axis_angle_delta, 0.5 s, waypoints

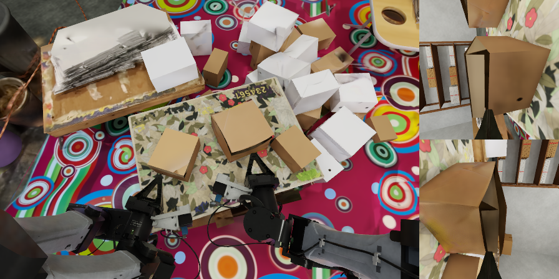R 202 -78 93, 97 19 -18, 17 5 98, 0. L 116 161 77, 96 -13 -25, -25 1 -97, 0. Camera 52 12 613, 34 5 -94, 11 -99 -2

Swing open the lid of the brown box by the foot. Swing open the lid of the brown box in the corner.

right position: 0.3 -0.4 -0.1; rotation: -0.95 -0.25 -0.20 4.1
left position: 1.2 -0.9 0.8; rotation: 0.22 -0.78 -0.58 6.1
